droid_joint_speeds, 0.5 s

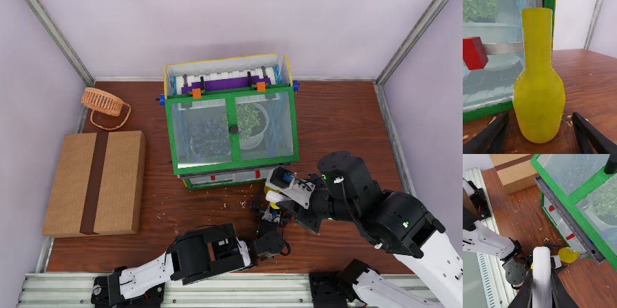R joints 38 60 73 -64 -18 -21, 173 -101 278, 28 61 -74, 91 -42 0, 19. L joints -75 140 60 72 -61 -5, 260 -121 31, 97 -24 -8, -24 -97 -2, 79. Camera 9 11 875, 42 0 -91, -2 -100 -1

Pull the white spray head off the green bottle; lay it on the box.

[0.00, 0.00, 0.00, 0.00, 0.00, 0.00, 1.00, -0.24, -0.30, -0.33, -0.11, -0.18, -0.10, 0.13]
